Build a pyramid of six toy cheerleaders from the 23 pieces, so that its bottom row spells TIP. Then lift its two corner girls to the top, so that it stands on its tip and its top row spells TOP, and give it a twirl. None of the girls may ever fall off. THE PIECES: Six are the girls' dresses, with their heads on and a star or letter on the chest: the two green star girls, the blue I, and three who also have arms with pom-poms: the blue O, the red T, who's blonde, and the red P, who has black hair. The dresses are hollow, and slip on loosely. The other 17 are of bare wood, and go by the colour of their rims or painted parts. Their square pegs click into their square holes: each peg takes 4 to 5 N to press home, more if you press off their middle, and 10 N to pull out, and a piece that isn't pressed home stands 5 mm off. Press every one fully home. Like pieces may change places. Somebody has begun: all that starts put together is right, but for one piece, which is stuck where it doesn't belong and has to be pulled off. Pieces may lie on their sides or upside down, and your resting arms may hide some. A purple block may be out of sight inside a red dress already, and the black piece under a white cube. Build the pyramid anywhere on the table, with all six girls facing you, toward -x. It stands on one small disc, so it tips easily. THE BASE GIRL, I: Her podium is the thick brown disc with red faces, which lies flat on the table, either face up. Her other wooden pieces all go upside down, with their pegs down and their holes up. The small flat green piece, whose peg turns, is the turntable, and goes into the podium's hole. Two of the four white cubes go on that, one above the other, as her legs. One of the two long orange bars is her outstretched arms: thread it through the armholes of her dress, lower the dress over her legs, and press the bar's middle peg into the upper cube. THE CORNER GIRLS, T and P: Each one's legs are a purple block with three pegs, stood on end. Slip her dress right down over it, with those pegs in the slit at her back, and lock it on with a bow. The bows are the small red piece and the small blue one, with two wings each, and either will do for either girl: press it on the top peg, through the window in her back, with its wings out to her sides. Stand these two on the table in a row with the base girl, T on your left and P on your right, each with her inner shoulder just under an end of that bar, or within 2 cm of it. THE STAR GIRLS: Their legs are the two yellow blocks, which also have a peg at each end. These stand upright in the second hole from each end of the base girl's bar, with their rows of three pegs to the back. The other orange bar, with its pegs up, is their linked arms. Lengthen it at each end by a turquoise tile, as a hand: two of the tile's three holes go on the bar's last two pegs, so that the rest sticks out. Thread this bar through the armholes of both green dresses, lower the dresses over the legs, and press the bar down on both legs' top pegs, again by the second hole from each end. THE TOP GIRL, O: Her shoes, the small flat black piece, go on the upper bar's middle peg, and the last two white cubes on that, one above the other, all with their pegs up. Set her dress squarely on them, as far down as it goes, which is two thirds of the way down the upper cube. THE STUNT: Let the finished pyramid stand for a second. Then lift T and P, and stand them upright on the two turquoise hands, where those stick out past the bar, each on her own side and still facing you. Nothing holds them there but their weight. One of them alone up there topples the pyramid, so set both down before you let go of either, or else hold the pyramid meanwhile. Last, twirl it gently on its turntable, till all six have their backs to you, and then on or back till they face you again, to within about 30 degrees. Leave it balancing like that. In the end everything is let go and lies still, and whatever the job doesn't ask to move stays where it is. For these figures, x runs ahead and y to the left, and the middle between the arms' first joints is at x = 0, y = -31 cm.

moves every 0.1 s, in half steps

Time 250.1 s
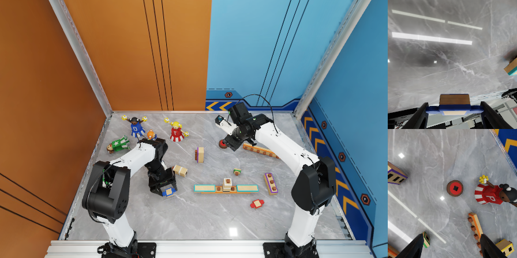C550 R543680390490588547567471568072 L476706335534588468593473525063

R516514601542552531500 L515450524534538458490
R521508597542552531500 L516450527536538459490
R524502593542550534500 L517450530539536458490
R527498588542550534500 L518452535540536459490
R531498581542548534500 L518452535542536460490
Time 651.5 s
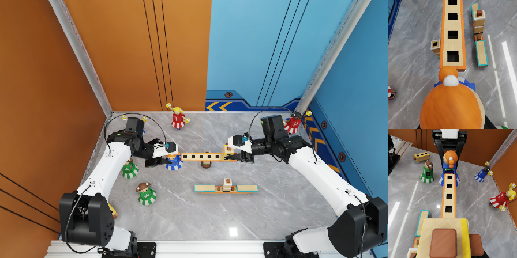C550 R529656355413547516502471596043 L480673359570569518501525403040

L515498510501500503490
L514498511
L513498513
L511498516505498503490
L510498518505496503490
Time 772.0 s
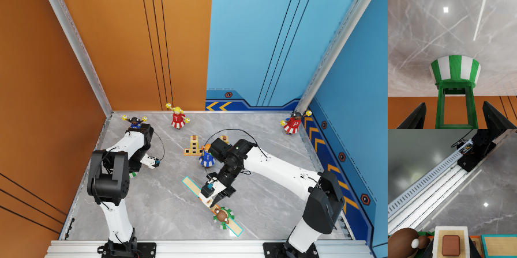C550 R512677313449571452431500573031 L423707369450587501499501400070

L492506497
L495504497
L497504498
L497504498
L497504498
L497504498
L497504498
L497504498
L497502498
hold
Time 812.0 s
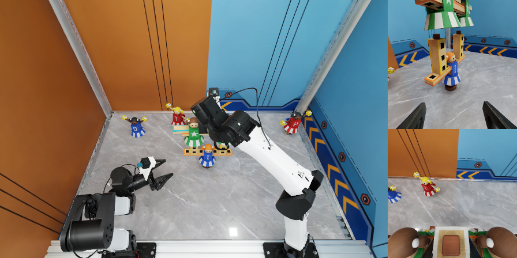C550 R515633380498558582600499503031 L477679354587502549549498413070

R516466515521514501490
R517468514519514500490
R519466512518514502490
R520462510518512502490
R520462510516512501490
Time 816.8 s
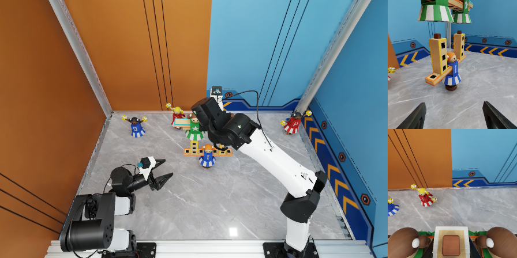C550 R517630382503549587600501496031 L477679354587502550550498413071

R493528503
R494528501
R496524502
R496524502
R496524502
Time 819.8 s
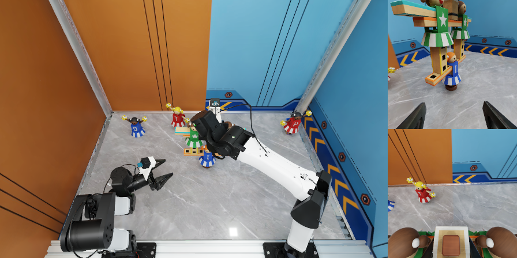C550 R517642382502549587600501496031 L477679354587502550550498413071

R500514500
R500512500
R500512500
R500512500
R500512500
R500512500
R500512500
R500510500
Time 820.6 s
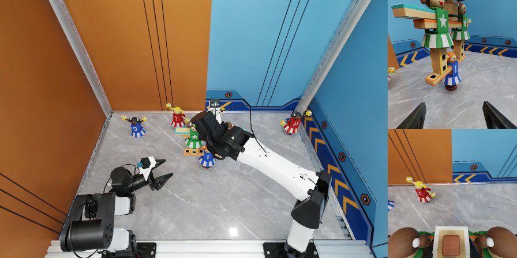C550 R517643382503549587600501496031 L477679354587502550550498413071

R500508500
R500506500
R498506499
R498506499
R497508501
R494512498
R494512498
R496512500
R496508500
R496506500
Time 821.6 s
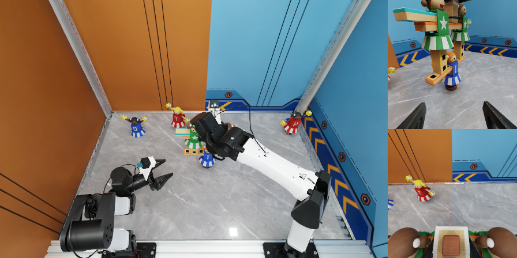C550 R517644382503550587600500497031 L477679354587502550550498413071

R496506500
R496506500
R496506500
R496506500
R496506500
R496506500
R497506501
R497506501
R497506501
R497506501
R497506501
R497506501
R497504501
R497504501
R497504501
R497504501
R497504501
R499504502
R499504502
R499504502
R499504502
R499504502
hold
R499508502
R496510502
R496514502497500498490
R495514504
R495516504
R495516504
R498512503498500499490
R498512503
R498512503
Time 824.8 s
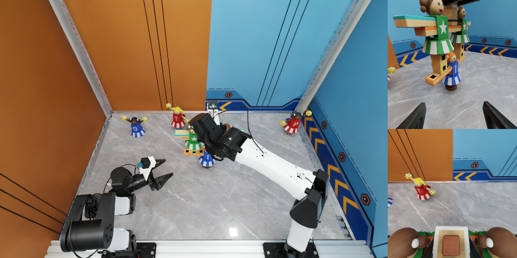C550 R516645382503551586600500497031 L477679354587502550550498413071

R498512503
R498510503
R498510503
R498508503
R498508503
R498508503
R498508503
R498508503
R498508503
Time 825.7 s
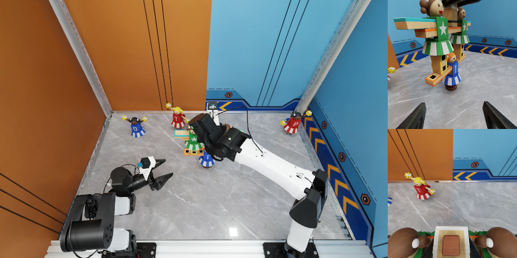C550 R516646382503551586600499497031 L477679354587502550550498413071

R498506503
R499504502
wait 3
R501512498496500495490
R502524497494500494490
R502524497494500494490
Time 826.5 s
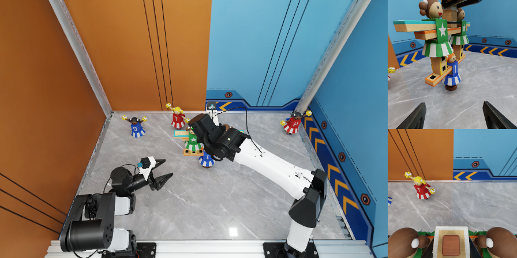C550 R515647382503551586600499497031 L477679354587502550550498413071

R503532495491500492490
R504538493489498491490
R504544493488498490490
R504546493486498489490
R505552489484498488490
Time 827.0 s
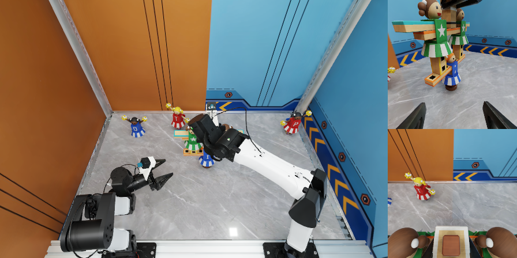C550 R515647383503550586600499497031 L477679354587502550550498413071

R503558488483498486490
R504564486482496484490
R506564487482496484490
R506564487479496484490
R507564485479496484490
R506562483479496484490
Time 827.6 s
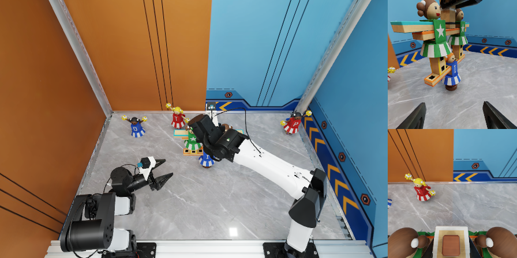C550 R515647383503549587600499497031 L477679354587502550550498413071

R506562483477496483490
R506562483477496483490
R508562484477496483490
R506562483477496483490
R508562484477496483490
R506562483477496483490
R506562483477496483490
R506562483477496483490
R508562484479496484490
R508562484477496483490
R508562484480498483490
R508560484480496483490
R508562484480498483490
R510560485480498483490
R510562485480498483490
R510562485480498483490
R510560485480498483490
R510562485480498483490
R508562484480498483490
R510562485480498483490
R510562485479496484490
R508562484479496484490
R508562484480498483490
R508560484480496483490
R511574483475496479490
R513588480472496477490
R511588479472496477490
R511598476468494475490
R512604474468494472490
R512610474466494471490
R512610474466494471490
R514614474464494470490
R516618472463494469490
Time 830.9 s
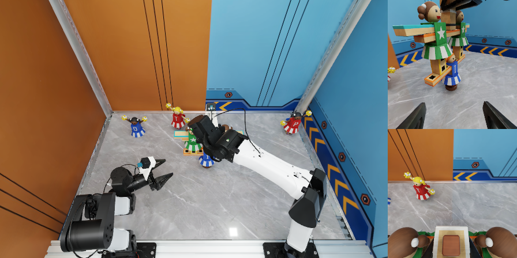C550 R515648383503550587600498497031 L477679354587502550550498413071

R516624472461494468490
R514630471461492468490
R514628471461492468490
R513628468461492468490
R513628468459492467490
R513628468458492469490
R515628469458494469490
R513628468458492469490
R513628468458492469490
R513628468458492469490
R513628468458492469490
R512628467458492469490
R510608473465494473490
R510588478472494477490
R509568482477496483490
R508550488484498488490
R506534490489498491490
R504518493493498496490
R503508495497500498490
R502500497499500502490
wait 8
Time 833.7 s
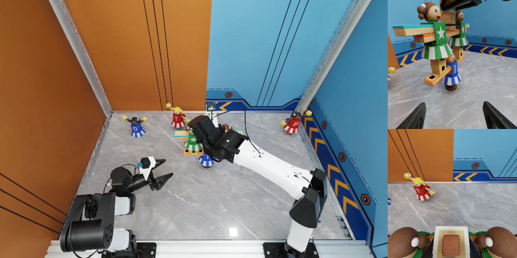C550 R515648383503549587600498497031 L477679354587502550550498413071

R503496495
R506492494
R509486494502500501490
R513482491
R512482493
R509482496
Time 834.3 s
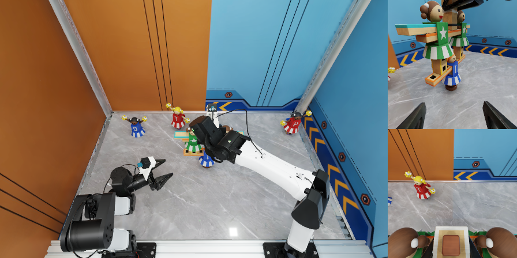C550 R516648382502550586600499498031 L477679354587502550550498413071

R508482498
R508482498
R508482498
R508482498
R508482498
R507482500
R507482500
R507482500
R507482500
R507484500
R507482500
R507482500
R507482500
R507482500
R507482500
R504484500
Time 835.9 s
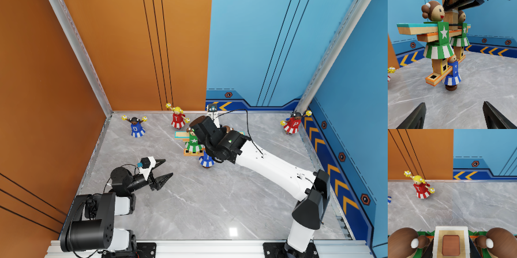C550 R516648382502551586600499498031 L477679354587502550550498413071

R504484500
R503484502
R503484502
R503484502
R503484502
R503484502
R502484504
R500498500502500501516
R497508501497498501516
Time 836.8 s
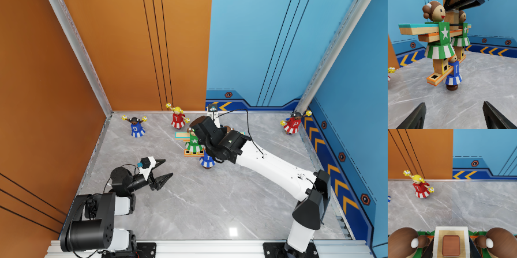C550 R517647381502551586600499498038 L477679354587502550550498413071

R500508500498500499514
R499518502
R497524493494502494500
R496524483493502493500
R497518475493502493500
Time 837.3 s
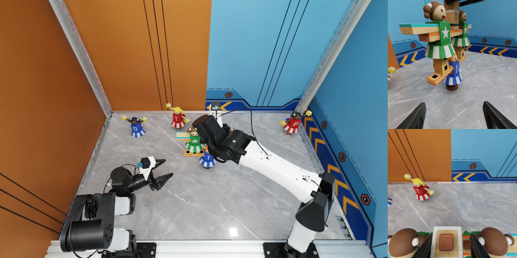C550 R518645380503549587600499497046 L477679354587502550550498413071

R497512467494502494500
R495506463493500496500
R495504463493500496500
R495508466493502496500
R495514471493502493500
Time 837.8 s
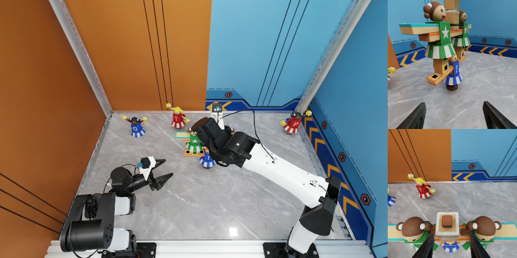C550 R518640374502549587600500497046 L477679354587502550550498413071

R494520475493502493500
R492516476494500494500
R487510473495498497500
R488512478495498497500
R490516486495500497500
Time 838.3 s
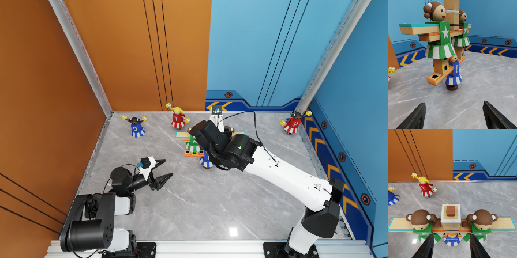C550 R518637370501549587600501498046 L477679354587502550550498413071

R493524496494502494500
R492528497493500493500
R489530498493500493500
R489532498493500493500
R489532498493500493500
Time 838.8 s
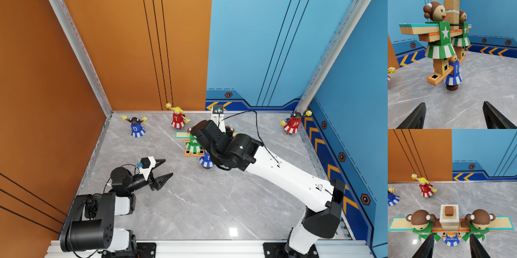C550 R518637369502549587600501498046 L477679354587502550550498413071

R488532500493500493500
R488532500494500494500
R488532500494500494500
R488534500494500494500
R488534500493500493500
R488534500493500493500
R488534500494500494500
R488534500494500494500
R488534500493500493500
R487534499493500493500
R488534500494500494500
R488534500494500494500
R488534500494500494500
R487534499494500494500
R487534499494500494500
R488532500493500493500
R488532500493500493500
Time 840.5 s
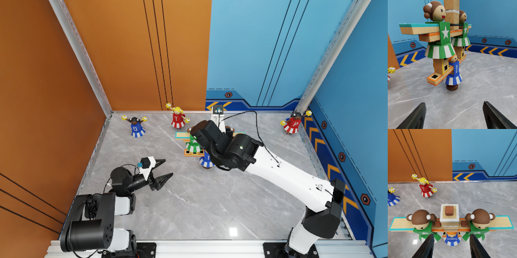C550 R518637369502549587600501497046 L477679354587502550550498413071

R490534501493500493500
R487532501494500494500
R487532501494498494500
R502534489488490490500 L482508524499490502500
R518538476480482487500 L463516547496478502500
R531540466474476486500 L447522568495468504500
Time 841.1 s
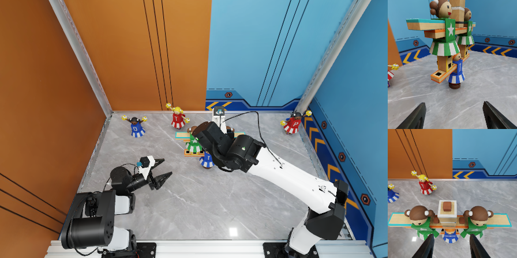C550 R520637367500551586600500501046 L475681357584504554554497416071

R522534469475478487500 L455514559497474505500
R523538475474474488500 L451512561498474506500
R523550475473470487500 L446518565497472505500
R530558472469466485500 L436526578492466505500
R521548475473470487500 L447524564492472505500
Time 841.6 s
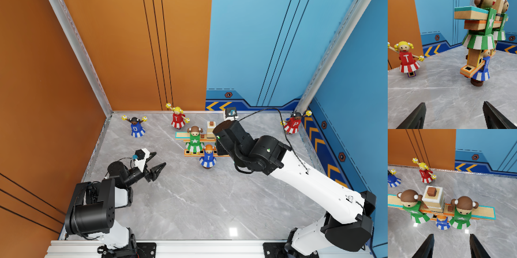C550 R529637362491558581599498512046 L466684369574507567568496426071

R514544478475466491500 L445518564494470506500
R510552480475462491500 L441520567494470506500
R515558484472460492500 L433528576491466506500
R504546486477464495500 L441526562492470505500
R500542486481460497500 L441526562492470505500
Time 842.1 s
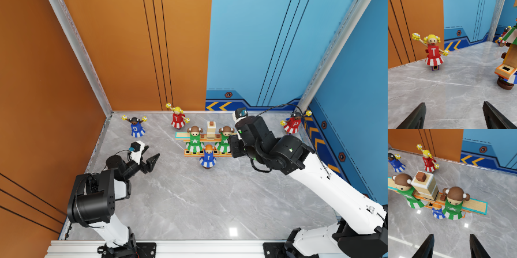C550 R536639360481565574597499525046 L456687380562512578579495438071

R501546484481458500500 L438526565492468505500
R506546487481456500500 L428528575491466506500
R496536488485460502500 L440524561492470505500
R492532486490456505500 L438526560491470506500
R495534482490454508500 L435530561490468505500
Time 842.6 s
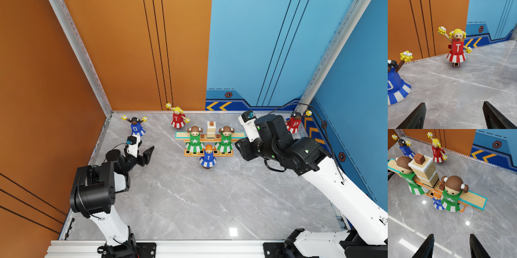C550 R543642358468569565590501543046 L446691393546516587589495454071

R505534482490452508500 L428532572490466505500
R491524485493458507500 L442528553492472505500
R486520481496456510500 L441530552491472504500
R488522478497454512500 L438530556491470504500
R500522474499452513500 L427530570490466505500
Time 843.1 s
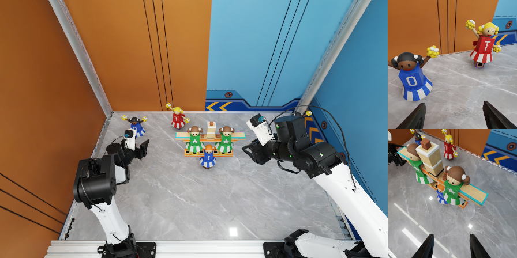C550 R548644355456568559582504557046 L437695403532521592595496468071

R504514472504452517500 L424532575490464505500
R498508466508448517500 L425534573490464505500
R490508467508452517500 L432534561491470504500
R492502471514450519500 L442532558492474502500
R496500473519450522500 L448526559494476501500
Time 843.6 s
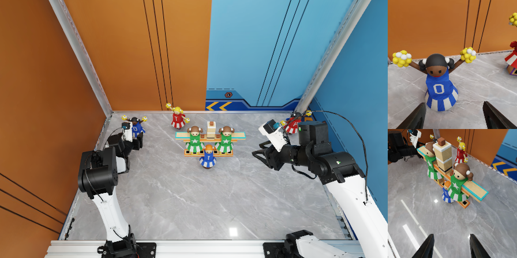C550 R555643350440559555569503572046 L425698418513525596599500486071

R495498492528452523500 L461532558497482501500
R488494507535452523500 L477542552498490499500
R477494509528460520500 L490540531
R475506513518468516500 L495528516
R475518513508474514500 L496508510
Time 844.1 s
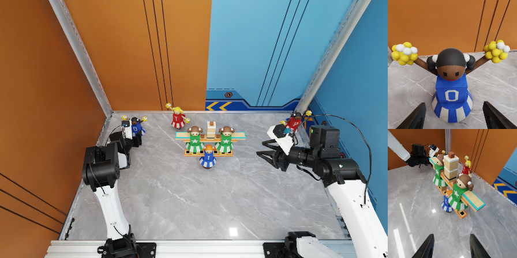C550 R557641351428544554557494582046 L421704424508527596600500492071

R480530516500480512500 L496500510
R485532516495484511500 L495500508
R486532515494486510500 L497500508
R487532513492488509500 L497500508
R488532511492488509500 L497502508
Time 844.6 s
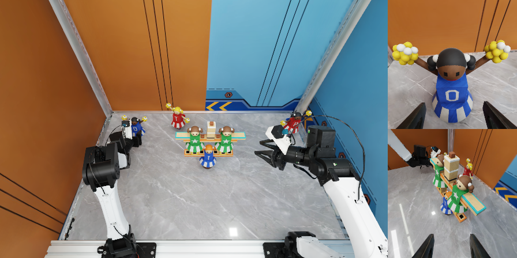C550 R556644354426542552555493583046 L421704424508527596600500492071

R488534511491488511500 L497502508
R489534510489488510500 L497502508
R488528507489488510500 L497502508
R488524504490488508500 L497502508
R487522501490490508500 L497500508
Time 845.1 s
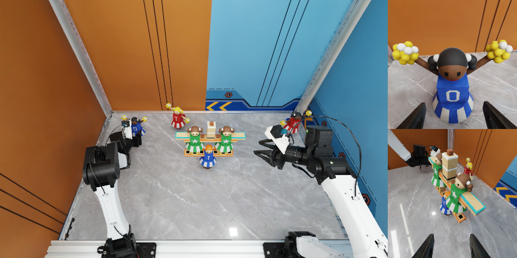C550 R556646355425541552554493584046 L421705424508526596600500492071

R488520500490490508500 L498498506
R488522500490490508500 L500496504
R487522499490490508500
R487522499490490508500
R488522497490490508500
